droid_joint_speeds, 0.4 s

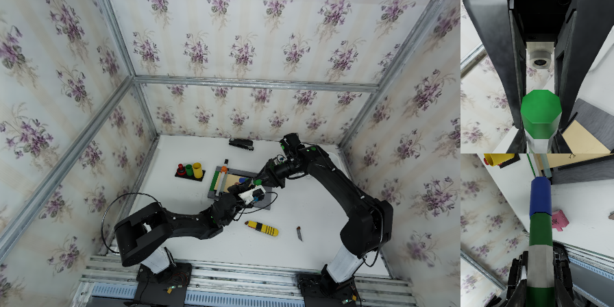R joints 24 102 94 -63 -47 57, 298 -28 237, -9 76 -64, -43 -62 -66, 24. L joints -54 88 33 52 -22 39, 303 -5 212, 85 -53 -5, -43 -63 -65, 24. Camera -127 58 889, 65 4 -76, 7 -100 1

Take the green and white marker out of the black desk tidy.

[0.00, 0.00, 0.00, 0.00, 0.00, 0.00, 0.82, 0.00, 0.01, 0.00, 0.02, -0.01, -0.01, 0.54]
